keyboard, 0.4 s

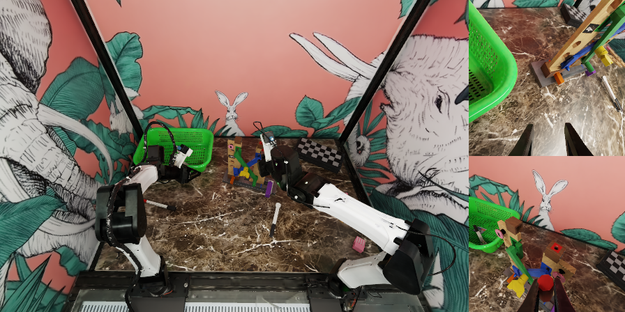R 114 575 495, -25 36 90, 94 -13 31, 14. L -159 737 521, 76 53 37, 63 -45 -64, 32. Camera 879, 1 77 64, 100 -1 0

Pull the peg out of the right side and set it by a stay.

R> d12 f32 s24 k6 q3 l8 x14
